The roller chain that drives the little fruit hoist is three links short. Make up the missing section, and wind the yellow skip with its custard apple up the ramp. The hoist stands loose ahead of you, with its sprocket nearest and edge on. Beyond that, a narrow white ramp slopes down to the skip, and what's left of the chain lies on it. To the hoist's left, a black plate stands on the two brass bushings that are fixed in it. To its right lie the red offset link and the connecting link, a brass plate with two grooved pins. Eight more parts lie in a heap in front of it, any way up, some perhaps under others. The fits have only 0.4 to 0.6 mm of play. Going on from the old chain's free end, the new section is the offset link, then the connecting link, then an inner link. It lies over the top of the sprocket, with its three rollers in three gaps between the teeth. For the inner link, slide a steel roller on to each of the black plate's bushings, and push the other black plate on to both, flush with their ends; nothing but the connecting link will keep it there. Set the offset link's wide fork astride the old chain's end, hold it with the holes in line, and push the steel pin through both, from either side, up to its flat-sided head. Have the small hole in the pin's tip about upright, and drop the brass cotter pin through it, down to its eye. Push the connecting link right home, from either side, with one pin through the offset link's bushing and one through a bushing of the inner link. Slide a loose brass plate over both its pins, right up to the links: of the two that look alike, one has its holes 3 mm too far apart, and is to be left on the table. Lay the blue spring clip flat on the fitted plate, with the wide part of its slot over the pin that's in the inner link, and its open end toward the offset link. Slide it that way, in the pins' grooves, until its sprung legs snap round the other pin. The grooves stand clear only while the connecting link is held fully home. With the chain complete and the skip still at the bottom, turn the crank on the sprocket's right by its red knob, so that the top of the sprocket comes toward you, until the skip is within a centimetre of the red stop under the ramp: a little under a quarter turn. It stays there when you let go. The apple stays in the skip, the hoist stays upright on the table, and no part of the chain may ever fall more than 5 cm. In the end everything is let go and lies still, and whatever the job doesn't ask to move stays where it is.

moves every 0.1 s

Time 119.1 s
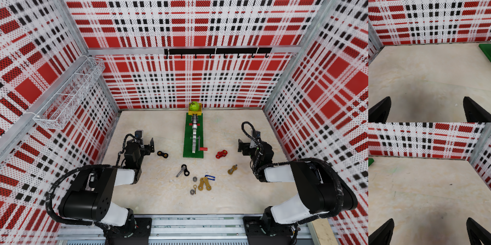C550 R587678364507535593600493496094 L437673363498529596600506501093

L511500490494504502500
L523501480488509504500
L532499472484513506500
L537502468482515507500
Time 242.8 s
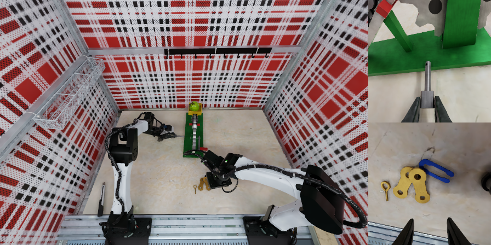C550 R531689303490599499598510518041 L479692380587548507495524403018

R489509500502504503500
R489508501502503503500
R490508500502503503500
R491507500502502502500
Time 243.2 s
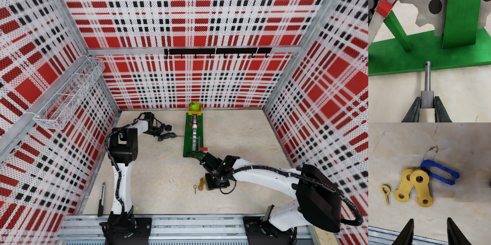C550 R529691303489599500598511515041 L479692380587548507495524403018

R492505500502502502500
R493503501
R495501502
R496501502
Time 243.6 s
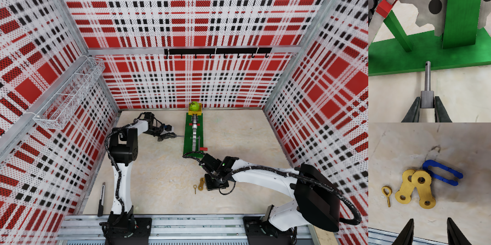C550 R528692303488599500598511514041 L479692380587548507495524403018

R496501501
R497501501
R498500501
hold
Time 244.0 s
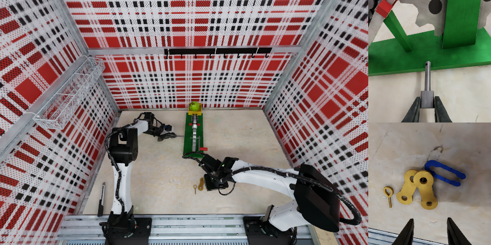C550 R528693302488599501598512514041 L479692380587548507495524403018

hold
hold
R499506501500500500495
R497511502500499500495
R496515502
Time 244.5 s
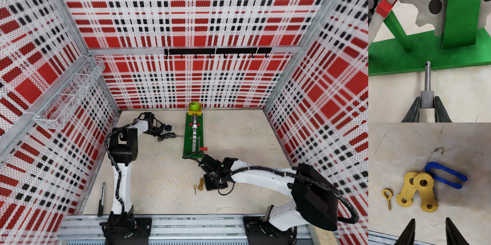C550 R527694303488599501598512514038 L479692380587548507495524403018

R496514502
R496511502501499500500
R496507502
R497507502
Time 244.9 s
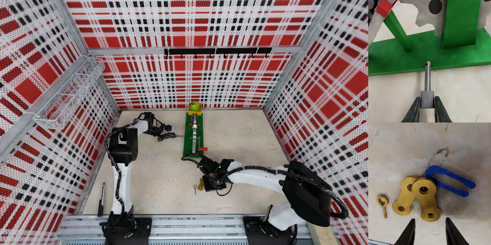C550 R526698303488599501598512514038 L479692380587548507495524403018

R498508501
R499509501
R500507501
R500504501
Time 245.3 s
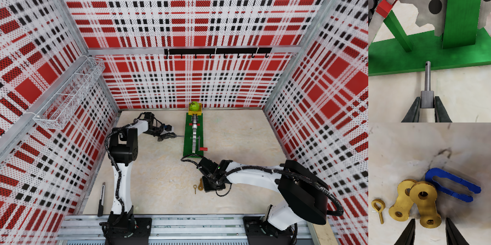C550 R526700303488599501598511515038 L479692380587548507495524403018

R500502501
hold
hold
hold
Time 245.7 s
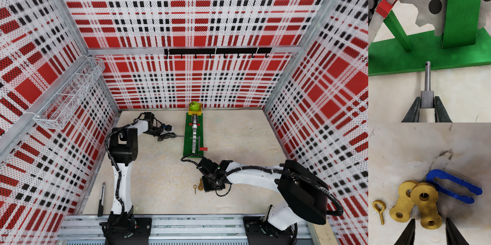C550 R526700303488599502598512515038 L479692380587548507495524403018

hold
R501501500500500500475
R501501500500500500475
R500500500500500500486
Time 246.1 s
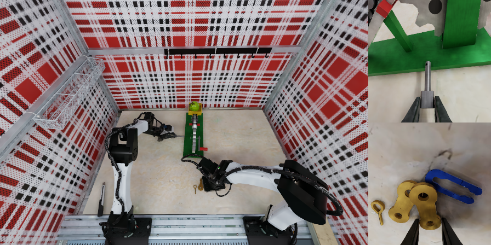C550 R526701303488599502598512515028 L479692380587548507495524403018

R500500500500500500486
R500500500500500500486
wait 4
R500495499500505499490
R499489498499509498490
R498489497498516497490
R496489496498521496490
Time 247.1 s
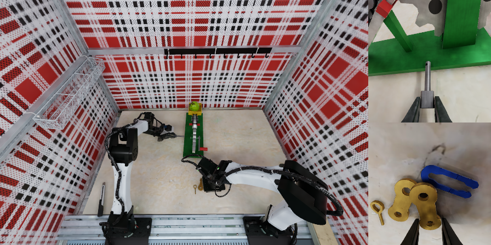C550 R526700302490600501599510506028 L479692380587548507495524403018

R495491496498525496490
R497494495497528494490
R498495495496529494490
R499496495497529494490
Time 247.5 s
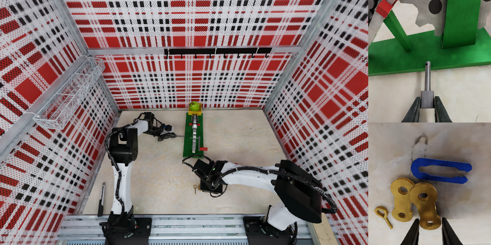C550 R525699301495600500598505482028 L479692380587548507495524403018

R499498496498524495490
R500501497498519496490
R500502499499514496490
R499502500499510498490
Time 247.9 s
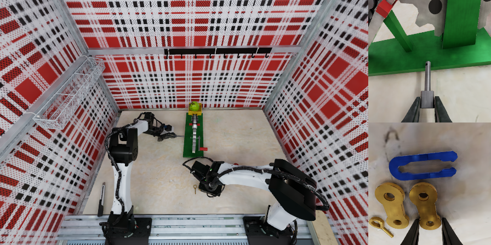C550 R525701299499600499594500465028 L479692380587548507495524403018

R498501501500506499490
R498500501500503499490
hold
R498500501
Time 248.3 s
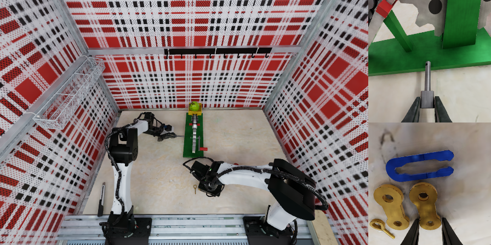C550 R525701299499600498592500462028 L479692380587548507495524403018

hold
R498500501
hold
hold
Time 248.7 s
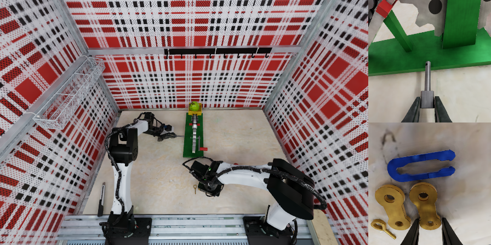C550 R525701299500600498592500461028 L479692380587548507494524403018

hold
hold
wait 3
R500500500500500500514
R500500500500500500508
